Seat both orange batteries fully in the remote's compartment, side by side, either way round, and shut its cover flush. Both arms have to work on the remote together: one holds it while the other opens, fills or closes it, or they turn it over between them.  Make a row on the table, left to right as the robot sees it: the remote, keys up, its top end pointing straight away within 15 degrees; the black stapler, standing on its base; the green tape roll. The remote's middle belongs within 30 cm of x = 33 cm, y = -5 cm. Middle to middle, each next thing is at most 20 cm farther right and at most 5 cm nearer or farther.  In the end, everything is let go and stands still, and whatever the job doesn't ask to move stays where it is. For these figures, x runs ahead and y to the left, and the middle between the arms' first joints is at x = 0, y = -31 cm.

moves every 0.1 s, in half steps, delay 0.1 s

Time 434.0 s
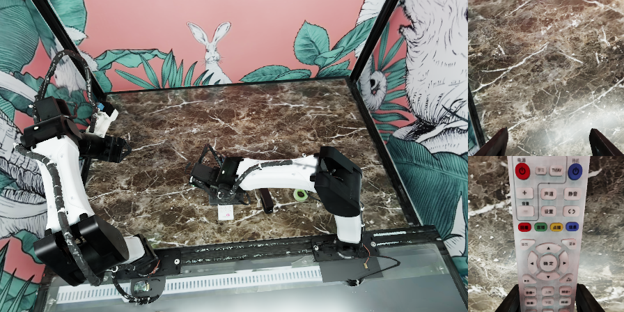C559 R488702334492597523599507508048 L413658355517586549596497472076

R539542493496500480490 L486510501498496506500
R539536493496500482490 L492506501
R539534493496500482490 L496504502
R543536494496500480490
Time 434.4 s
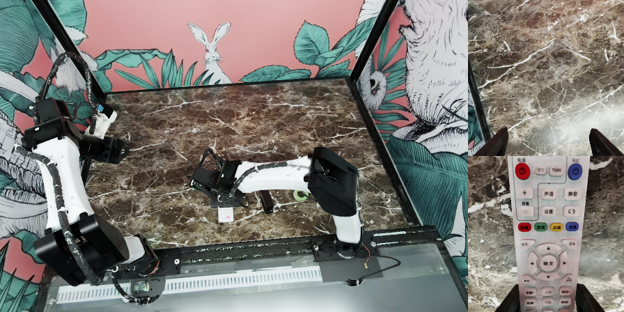C559 R488706334491597522599507507048 L410659355513587548596500474076

R543538494496500478490
R543532494496500478490
R545528494496500478490
R547526494496500480490
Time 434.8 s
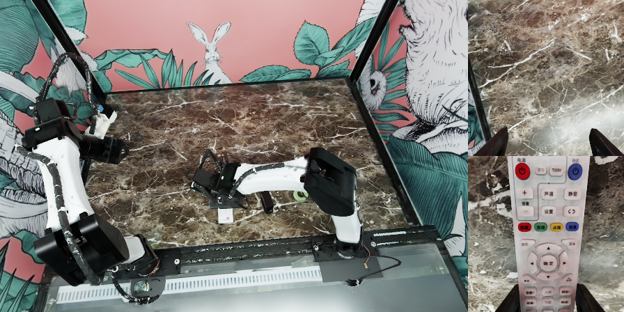C559 R487709334491597522599507507048 L410660355513587548597500474076

R547526494496500478490
R545526492496500478490
R545526492496500478490
R547526494496500478490
R547526494496500478490
R547526494496500478490
R545524492496500480490
R545524492496500480490
R541522489498500480490
R541522491498500480490
R541522491498500480490
R541522493496500480490
R539520495496500480490
R535520495494500479490
R531518493492500479490
R525516492490498479490
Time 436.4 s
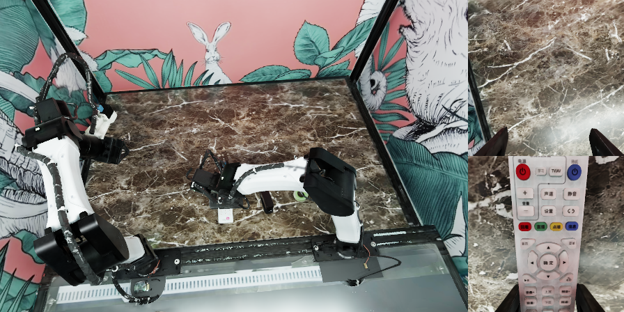C559 R487709334492597522599507507048 L410660355513587548597500474076

R521514494488498481490
R517512493487498483490
R515510493487498485490
R515508491489496485490
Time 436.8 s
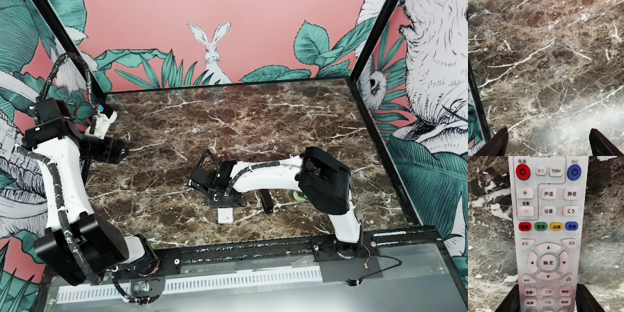C559 R487710334495598518600504506048 L410660355513587548597500474076

R513506491491496487490
R513504491493496489490
R515504493495496490490
R515502493495496492490
